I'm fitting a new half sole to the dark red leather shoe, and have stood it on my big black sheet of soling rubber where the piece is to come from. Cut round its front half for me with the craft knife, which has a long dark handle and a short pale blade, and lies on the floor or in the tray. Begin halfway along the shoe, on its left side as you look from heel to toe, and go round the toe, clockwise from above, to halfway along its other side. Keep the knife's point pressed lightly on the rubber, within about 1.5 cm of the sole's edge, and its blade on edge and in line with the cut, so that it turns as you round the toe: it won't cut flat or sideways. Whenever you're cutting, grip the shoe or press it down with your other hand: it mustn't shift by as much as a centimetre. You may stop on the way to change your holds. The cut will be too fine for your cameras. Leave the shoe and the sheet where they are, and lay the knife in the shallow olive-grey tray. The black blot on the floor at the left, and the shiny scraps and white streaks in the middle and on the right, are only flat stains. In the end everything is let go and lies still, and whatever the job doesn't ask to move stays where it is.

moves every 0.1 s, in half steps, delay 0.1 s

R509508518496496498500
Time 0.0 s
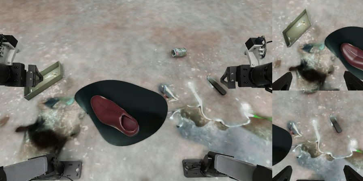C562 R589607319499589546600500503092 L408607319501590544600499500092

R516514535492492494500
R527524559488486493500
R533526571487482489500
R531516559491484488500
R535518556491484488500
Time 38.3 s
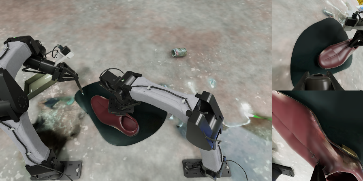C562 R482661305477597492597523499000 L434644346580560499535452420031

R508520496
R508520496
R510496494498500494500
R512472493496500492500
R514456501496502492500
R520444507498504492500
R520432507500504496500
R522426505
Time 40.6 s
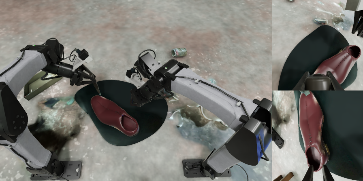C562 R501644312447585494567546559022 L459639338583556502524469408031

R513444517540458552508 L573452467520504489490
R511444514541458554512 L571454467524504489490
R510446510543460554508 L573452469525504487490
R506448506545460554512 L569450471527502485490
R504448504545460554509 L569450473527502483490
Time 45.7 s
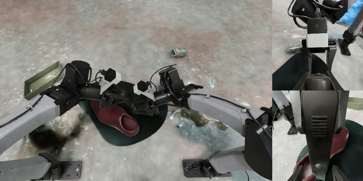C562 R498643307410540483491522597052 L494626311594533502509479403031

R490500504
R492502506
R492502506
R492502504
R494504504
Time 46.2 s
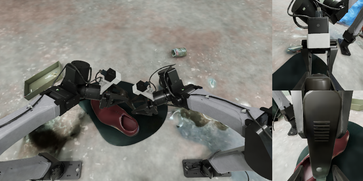C562 R498643307410539483491521597052 L494626311594533502509479403031

R496504506
R498504506
R498504504
R498504504
R498504504
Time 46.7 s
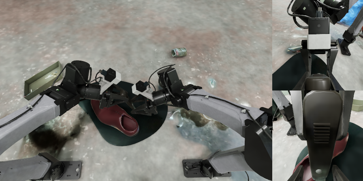C562 R497643307410540484491520598052 L494626311594533502509479403031

hold
hold
R498496502
R498496502
R500496502
R500496500
R500496500
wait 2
R500496500500500502460
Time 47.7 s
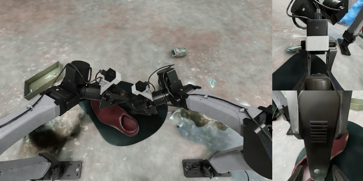C562 R497644307410540484492521598052 L494626311594533501509479403031

R500498500500500502460
R500498500500500502467
R500498500500500502474
R500498500500500502474
R500498500500500502474
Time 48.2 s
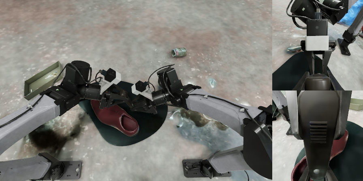C562 R497644308410540484492520598027 L494626311594533501509479403031

L500500500500500500523
L500500500500500500523
L500500500500500500520
hold
R502502496
R502502494
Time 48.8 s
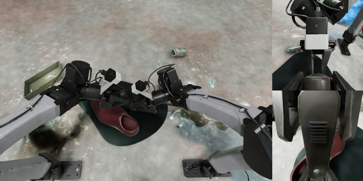C562 R497643308409539485492519598027 L494626311594533501509479403053

R502502494
R502502496 L482490505502498502500
R502502496 L466478510
R502502496 L450472506
R502502496 L438456501506500500500
R508478494500500508490 L434450491508504496500
R512452491503498516490 L431448481508508494500
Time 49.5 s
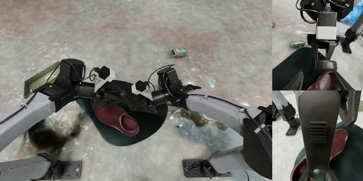C562 R497644308409539484492520598027 L485626314593536505514477404053

R512458491499506518490 L457458476503512482500
R510464500495512520490 L483472469499516472500
R508470502495514520490 L507478468499516468500
R506466508495514520490 L513478475499512468500
R504454510501514522490 L517464487503508470500
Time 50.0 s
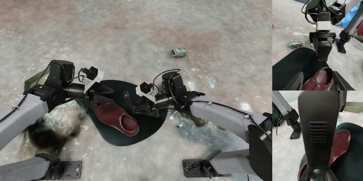C562 R499643304406532486495527596027 L480627311596527500508471405053

R504446510505512524490 L522458491507506470500
R504448510505512522490 L526458489509506472500
R504452510505512522490 L527460487507508474500
R504454510505512520490 L526460489507506476500
R504456510507512520490 L526466493505506478500
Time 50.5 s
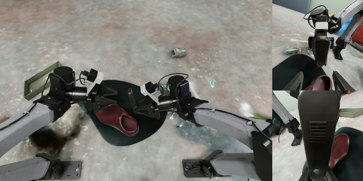C562 R500639304403522492499530595027 L484624310599513499503470405053

R504454510507512520490 L526474491503504478500
R504454510507512520490 L528476491501504478500
R504454510507514522490 L530474491503500478500
R502454510507514522490 L528472495503498480500
R503456512509514520490 L524472499503494482500
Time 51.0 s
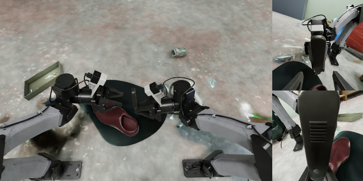C562 R501637302401513495500533594027 L490624307600503494495467406053

R501456514509514518490 L520474503503492484500
R501458516511516516490 L518478505503492488500
R503462516509516514490 L518482505504492490500
R501466516509516514490 L518484507502492492500
R501466516511516512490 L514488509502492492500
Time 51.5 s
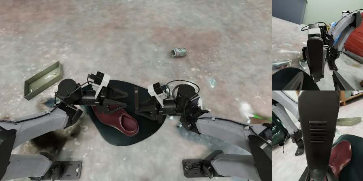C562 R502634301400507497500535594027 L494622306600497494493468406053

R499470518510514510490 L510490510502492494500
R499472518510514508490 L505488512502492494500
R499476516510512508490 L502488510502492496500
R499478516510512506490 L502488510502494496500
R499482514508510504490 L502490510502494496500
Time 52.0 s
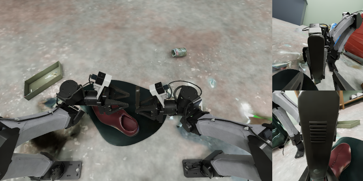C562 R502632302400504500501533594027 L495622306600496495494467406053

R498486510506508504490 L502490508502494496500
R498492508504504502490 L502494506
R500498504 L502496504
hold
hold
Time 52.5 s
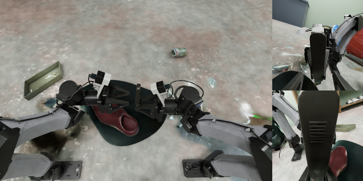C562 R502630303400502504504530595027 L495621307600495497496468405053

hold
hold
L518508497498504506500
L532514497496504510500
L532516501497504512500
L530512507498500510500
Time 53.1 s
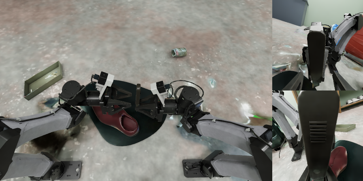C562 R502630303400502504504530595027 L498622306600497495494467406053

L529510511498498506500
L528508507
L526494507504498500500
L524480507508498496500
L520478507508498496500
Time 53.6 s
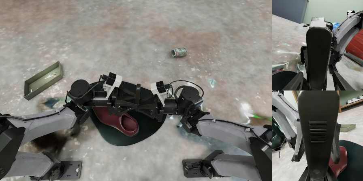C562 R502630303400502504504530595027 L503623306600498495495465407053

L516482507506498498500
L508486508506498498500
L506486508506498498500
L504490506
L504490506
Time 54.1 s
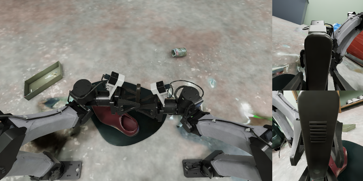C562 R502630303400502504504530595027 L505622306600498496495466406053

L504490504
L502488504
L502490504
L502494502
hold
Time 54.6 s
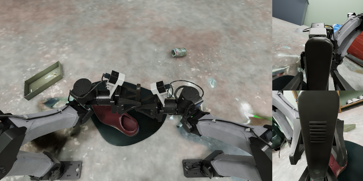C562 R502630303400502504504530595027 L506621307600497496495467406053

hold
hold
L500500500500502500460
L500500500500502500460
L500502500500502500466
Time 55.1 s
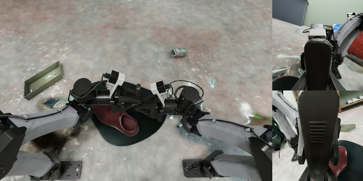C562 R502630303400502504504530595027 L506620307600497496495468405032

L500502500500500500472
L500502498500500500472
L498502498500500500472
R498500500500500500527 L498502500
R498500500500500500527 L498502498
R498500502500500500523 L500500498
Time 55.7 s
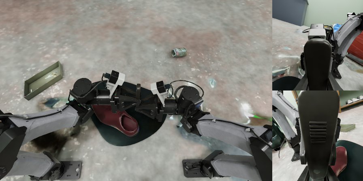C562 R502630304400502504504530595040 L506621307600497496495468405029

L498496498
L498496498
L498496498
R516512495496498496500 L498496498
R534520492494494494500 L498496498
R552514490494494494500 L490482490504504498490
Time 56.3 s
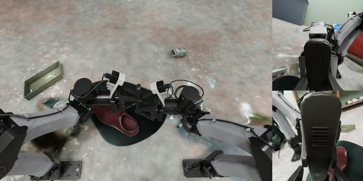C562 R503630304400503504505530595052 L506621307600497496495468405029

R563506485496494496500 L483466485510506496490
R555486483500488496500 L476464491510506502490
R541478486502484496500 L470464495508508510490
R524482491498484492500 L476490511501504518490
R512482495496486490500 L489514521495500522490
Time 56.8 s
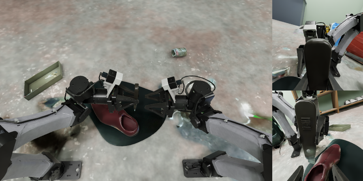C562 R512626308400504504505527596052 L503616307600499494494472404029

R506482494493486488500 L491522514493502522490
R508480494491486486500 L486518511493502520490
R508474496491486486500 L480502509497504516490
R508474494489486486500 L478490503499504514490
R506478492487484487500 L478484497501506512490
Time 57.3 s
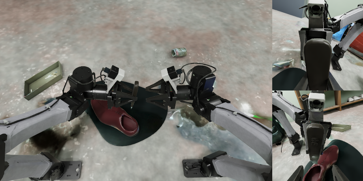C562 R512618311401511499502524597052 L502621310599511494498468405029

R506482490485486485500 L478480495501506512490
R506486492483486485500 L478482493499506512490
R506488490481486485500 L478482493499506512490
R504486490481488485500 L476482491499506514490
R503482488479488483500 L475480489499506514490
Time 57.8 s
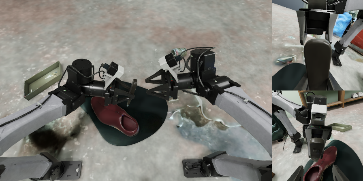C562 R511611314402518494499523597052 L500619311598519494500468405029

R501480486479488483500 L475480489497506514490
R499478486481488483500 L475480485497506512490
R497484484481490481500 L477482485495504514490
R495486482481492479500 L477480485495504512490
R497498478481492483500 L479480487496502510490
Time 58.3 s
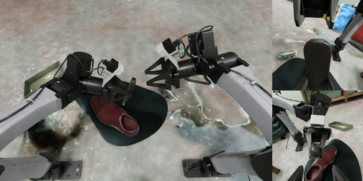C562 R510601317404526490496524597052 L497617311596528492501468405029

R495502476481492485500 L479482489496500510490
R495504476481494485500 L479484489496500510490
R491500480481494487500 L480480491498500508490
R493498480483494489500 L482480493498500508490
R491504480484496491500 L482480491498500508490
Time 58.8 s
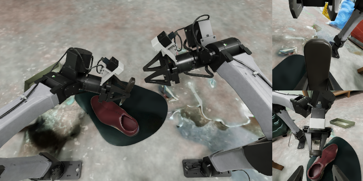C562 R508597317407533487496526596052 L495615310594534491503467406029

R487510479486496491500 L484480491498500508490
R483512479486496493500 L482482491496500508490
R483508483486496493500 L482484493496500508490
R489508486486498495500 L484486493496500506490
R493508488484500495500 L488490495
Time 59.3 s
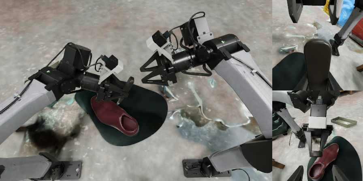C562 R506597316408536485495526596052 L494613310592538491504468405029

R497510486484500497500 L490494494
R497510486484500497500 L492494496
R497508486486498497500 L492490498
R497508486486498497500 L492490498
R499508486488498499500 L494490498
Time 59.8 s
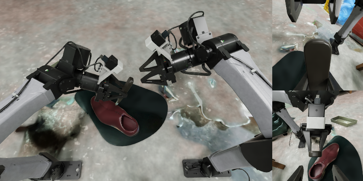C562 R505597316408537485495528596052 L493613309591540491505468406029

R500506492490498498500 L498494496
R502504494494500500500 L500496494
R500504496 L500496496
L500496496
L502494496
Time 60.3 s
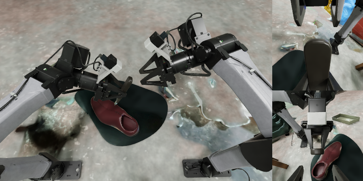C562 R505598315409537484496532595052 L493613310591540491506467406029

L502494496
L502496498
R500496496 L500496498
R500494498
R500492498
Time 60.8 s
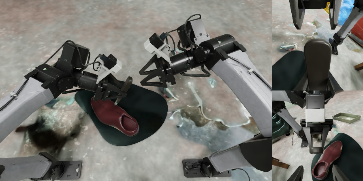C562 R505599315409537483496533594052 L493613309591540491505466406029

R500492498
R494504502506498502500
R486516505508496502500
R470508493512498503500
R459496484514498505500
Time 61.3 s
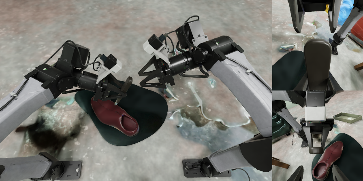C562 R503601314409537481494534594052 L493612309591539490505466406029

R465484486516502507500
R470478497518506505500
R474486509516508503500
R477492513514508501500
R476500511510504500500 L504502498
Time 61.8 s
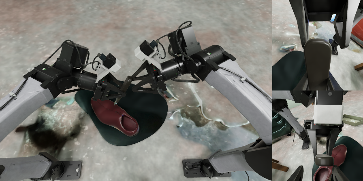C562 R498601310408535481492531595052 L492612309592539491505466406029

R483504513506504498500 L504502498
R485508515502504496500
R483512515500504496500
R481516515498504494500
R483516517500504494500
